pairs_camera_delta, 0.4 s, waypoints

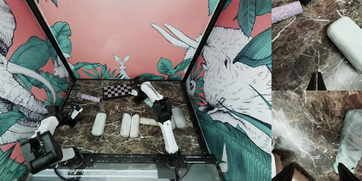R 40 97 971, -2 63 78, 68 -56 47, 75. L -414 210 860, 38 12 92, 77 50 -39, 3. Camera 889, 1 -63 -77

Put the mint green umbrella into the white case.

R: position x=+51 y=-53 z=+28 rotation rx=+4.6 ry=-1.2 rz=+0.7 grip=-1 | L: position x=+0 y=+0 z=+0 rotation rx=+0.0 ry=+0.1 rz=+0.1 grip=+1
